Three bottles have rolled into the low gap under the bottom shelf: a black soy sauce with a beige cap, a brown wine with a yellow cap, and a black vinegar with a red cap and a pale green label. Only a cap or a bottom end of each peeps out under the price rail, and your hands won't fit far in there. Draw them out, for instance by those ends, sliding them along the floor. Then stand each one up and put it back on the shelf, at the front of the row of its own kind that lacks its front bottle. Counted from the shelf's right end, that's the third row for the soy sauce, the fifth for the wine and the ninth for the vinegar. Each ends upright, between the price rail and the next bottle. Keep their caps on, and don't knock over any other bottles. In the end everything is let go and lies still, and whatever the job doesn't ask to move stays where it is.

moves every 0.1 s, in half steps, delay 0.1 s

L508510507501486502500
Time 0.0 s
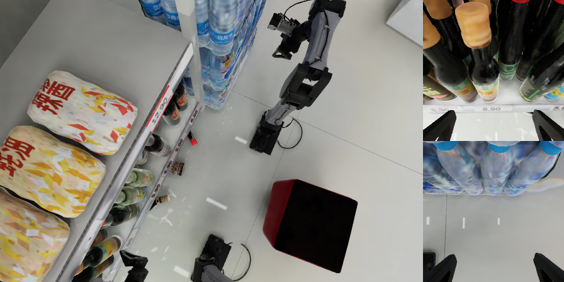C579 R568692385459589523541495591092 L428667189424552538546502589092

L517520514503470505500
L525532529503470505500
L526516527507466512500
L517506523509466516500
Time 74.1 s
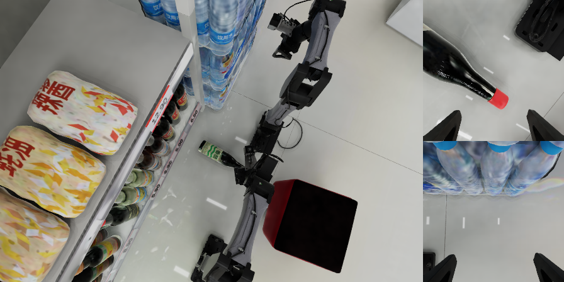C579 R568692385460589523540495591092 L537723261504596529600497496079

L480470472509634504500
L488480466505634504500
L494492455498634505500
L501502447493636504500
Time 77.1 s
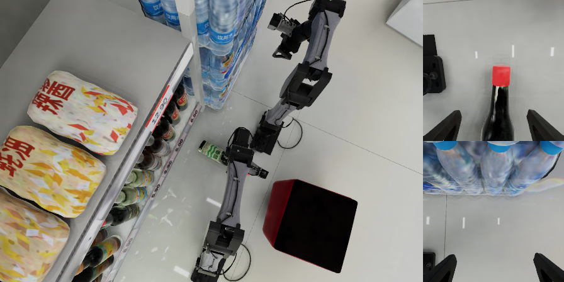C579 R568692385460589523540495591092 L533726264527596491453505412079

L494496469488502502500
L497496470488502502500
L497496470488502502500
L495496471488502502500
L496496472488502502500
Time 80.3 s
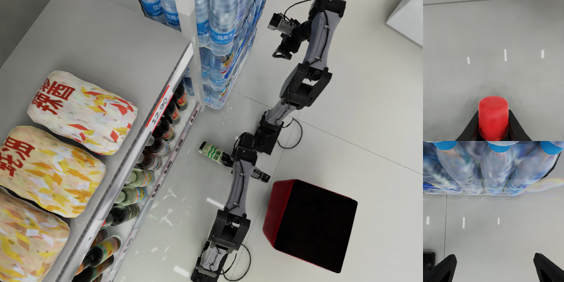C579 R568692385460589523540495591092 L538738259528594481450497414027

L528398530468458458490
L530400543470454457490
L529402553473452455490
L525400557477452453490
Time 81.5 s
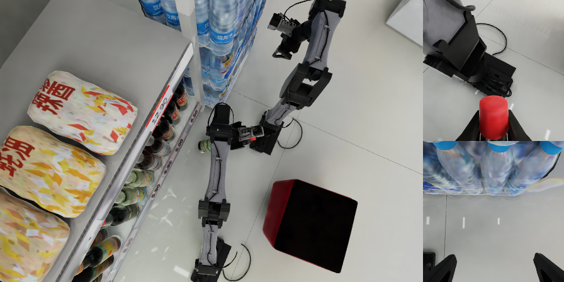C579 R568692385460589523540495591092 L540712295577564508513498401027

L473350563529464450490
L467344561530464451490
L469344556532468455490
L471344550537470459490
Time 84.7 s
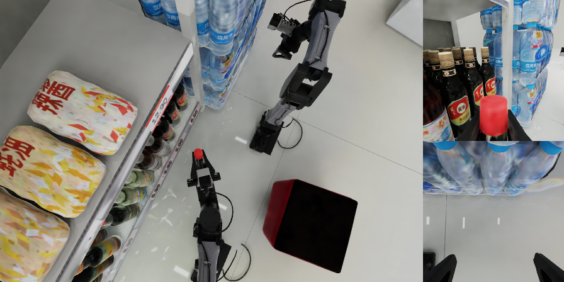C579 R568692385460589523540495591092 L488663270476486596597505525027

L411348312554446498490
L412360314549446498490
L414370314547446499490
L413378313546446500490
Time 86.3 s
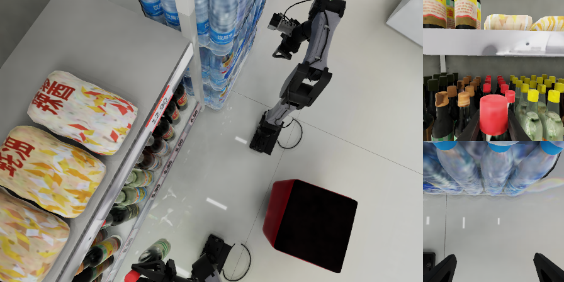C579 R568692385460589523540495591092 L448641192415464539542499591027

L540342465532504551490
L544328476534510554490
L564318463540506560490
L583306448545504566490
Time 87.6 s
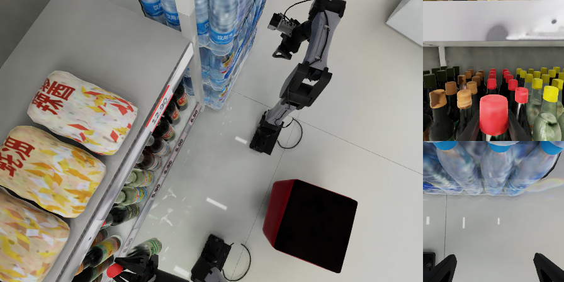C579 R568692385460589523540495591092 L439642197415467542544500590027

L588324436550498587490
L576344447542498577490
L572350452540498574490
L568348454538498570490
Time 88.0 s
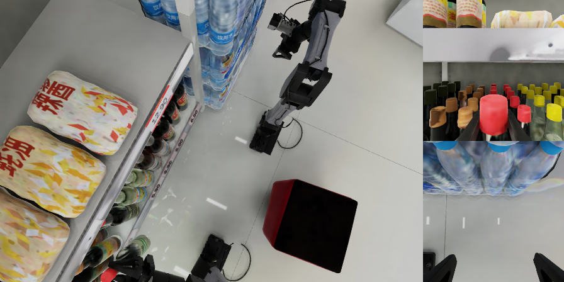C579 R568692385460589523540495591092 L436639198419457539543500590027

L568342454538498570490
L566338455538498570490
L567328452539498572490
L567320452540498574490
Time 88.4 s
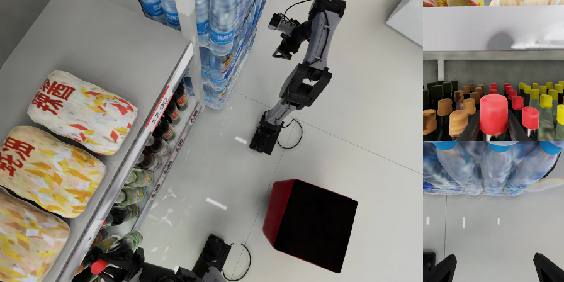C579 R568692385460589523540495591092 L427642202419457539543501590027

L566310455541498575490
L567302456542498577490
L569292455543500579490
L566292455543498579490
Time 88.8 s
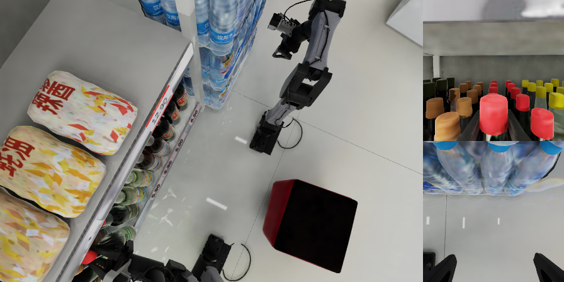C579 R568692385460589523540495591092 L419645206418459540543502590027

L562298455543498579490
L570318453540498574490
L577338449538498570490
L586354444536498567490
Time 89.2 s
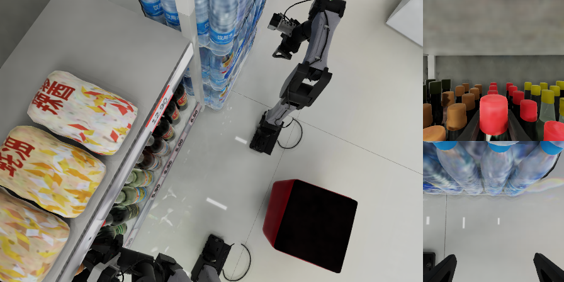C579 R568692385460589523540495591092 L413646209419457539543501590027

L586370444535498563490
L582388446532498558490
L577398449529498553490
L563400456526498547490
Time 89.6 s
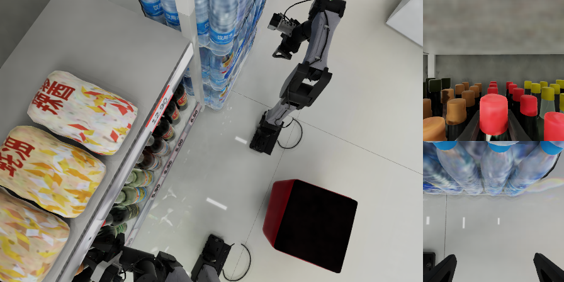C579 R568692385460589523540495591092 L413649209419456539543501590027

L553398460525496541490
L555384459527496545490
L557382458525496546490
L558382459525496546490
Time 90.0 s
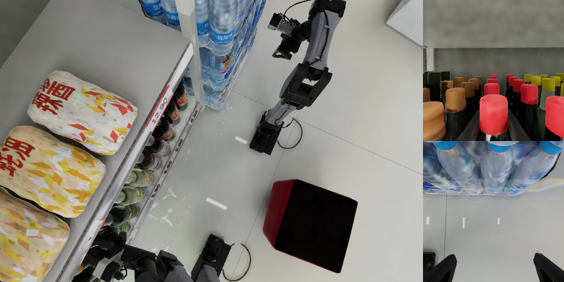C579 R568692385460589523540495591092 L413653209418458540543501590027

L558382459527496545490
L557382458527496545490
L557382458525496546490
L558382459525496546490
L558382459525496546490
L551394463525496541490
L545404466522496536490
L538418470519496531490
L532430476516498525490
L532430476514498526525
L532430476514498526525
L531430474516496525522
L528438476514496522500
L526444477513496520500
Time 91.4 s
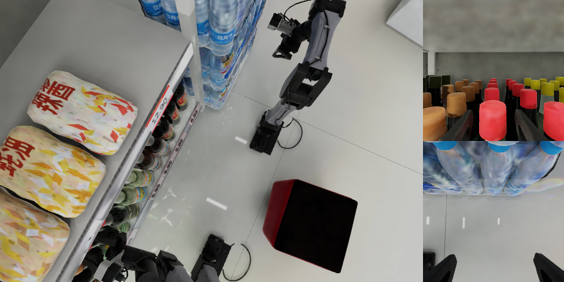C579 R568692385460589523540495591092 L413650209420455539543501590051

L524446478512496518500
L525448479512498518500
L523450480511498517500
L539466472508496510500
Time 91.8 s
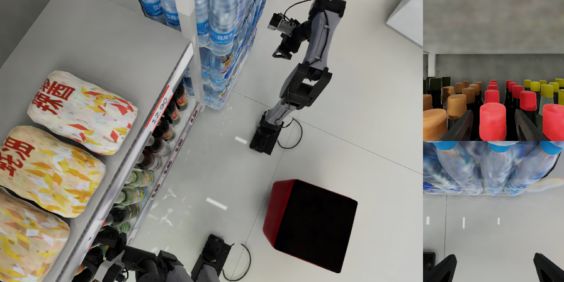C579 R568692385460589523540495591092 L414650209420454539543501590051

L555484463503496501500
L567500459501496497500
L563518461496496493500
L552536469494496489500
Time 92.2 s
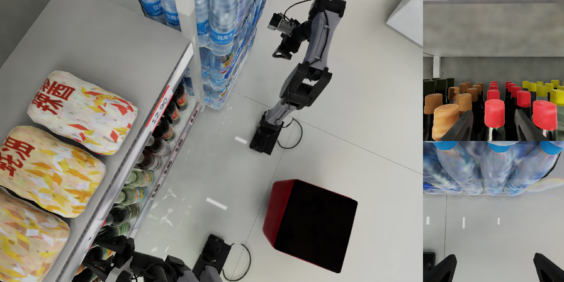C579 R568692385460589523540495591092 L423649204420454539543501590051

L546546475492496486500
L553528471496498493500
L561510466500498500500
L544498472
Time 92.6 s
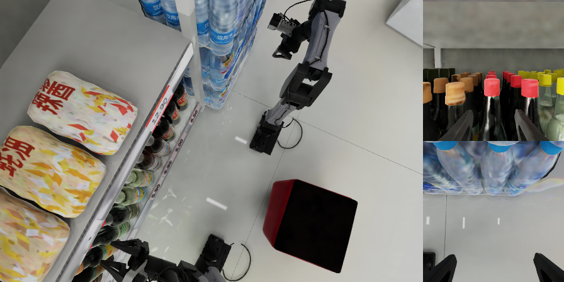C579 R568692385460589523540495591092 L431655201419459541545501589051

L524498482
L506498490
L502500492
L506494490500494504500
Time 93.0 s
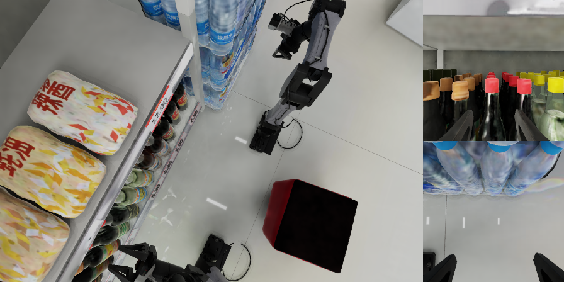C579 R568692385460589523540495591092 L434655199419459542546501589051

L505490488501494506500
L507488487501494506500
L507486487501494506500
L507486487501494506500
L507486487502494508500
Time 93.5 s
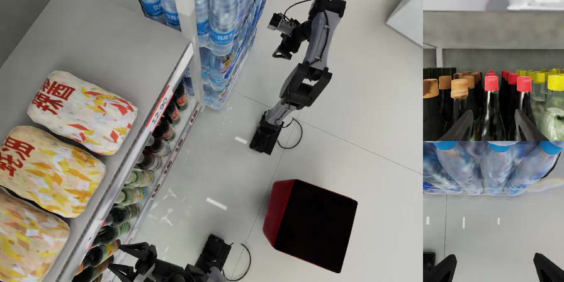C579 R568692385460589523540495591092 L434656200419460542546501589051

L508484486502494508500
L508484486502494508500
L508484486502494508500
L508484486502494508500
L508484486502494508500
L507484487504494507500
L507486487504494507500
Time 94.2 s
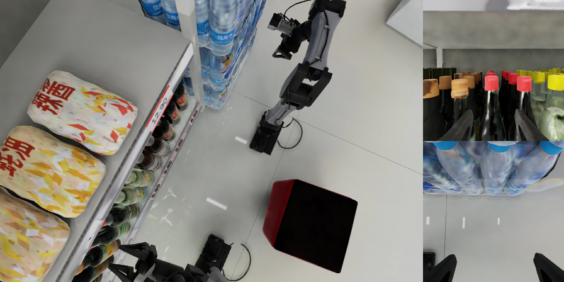C579 R568692385460589523540495591092 L434655200419459542545501589051

L504488491503496505500
L505488493503496505500
L505486493503498505500
L505486493503498505500
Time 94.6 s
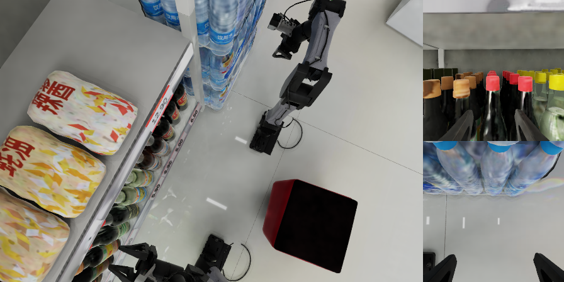C579 R568692385460589523540495591092 L434655199418459541544502590051

L505486493503498505500
L506486494503498505500
L506486494503498505500
L506486494505498504500
L505486493505498504500
L505486493505498504500
L505486493505498504500
L505486493505498504500
L505486493505498504500
L505488493503498505500
L504490495
L503490496
L503492496
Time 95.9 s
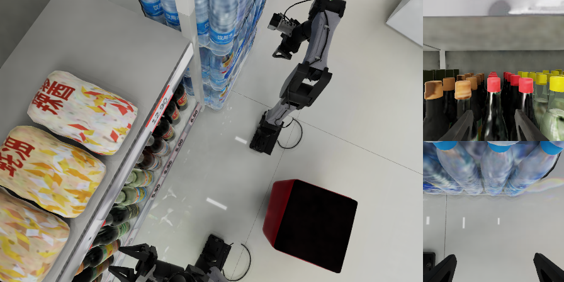C579 R568692385460589523540495591092 L434655199419458540544501590051

L503492496
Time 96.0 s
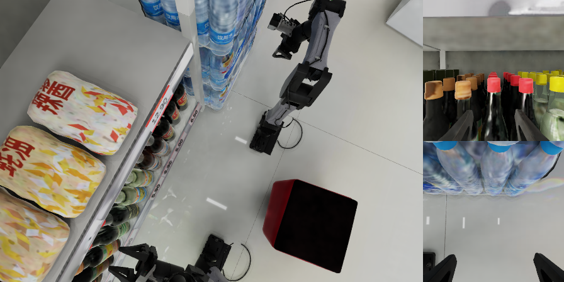C579 R568692385460589523540495591092 L434655199419458540544501590051

done
